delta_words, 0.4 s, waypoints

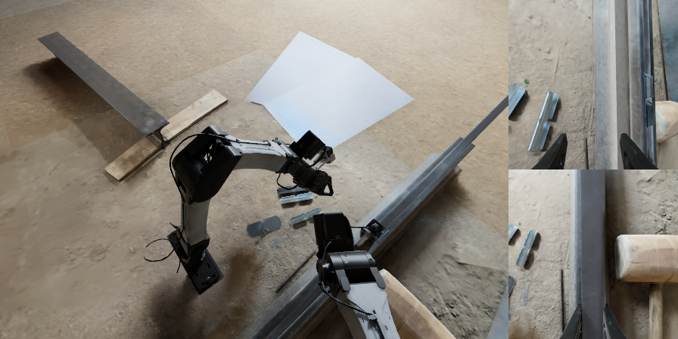R 234 649 180, 48 82 31, 62 -6 -78, 20. L 223 719 415, 67 74 -9, 52 -55 -65, 52. Camera 902, 0 82 57, 100 0 0

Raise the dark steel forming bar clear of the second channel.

R left 9 up 45 near 7 tipaway 3 ccw 1 tipright 1 close 20 L up 1 tipaway 0 close 1
